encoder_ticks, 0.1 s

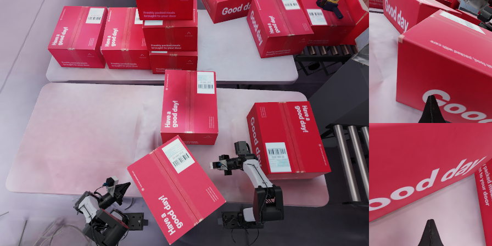R joints 3 90 49 -43 -52 -93, 256 -159 108, 2 79 -61, 98 9 15, 0. L joints 54 68 23 -76 70 104, 168 272 132, 65 -70 -30, -63 -72 30, 0. Camera -17 0 1248, 42 -1 -91, -1 -100 1
2086,3070,2610,1556,1455,990,0,2661,2824,2309,1184,2840,3234,0

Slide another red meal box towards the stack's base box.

2036,3085,2560,1477,1339,941,0,2661,2824,2309,1184,2840,3234,0
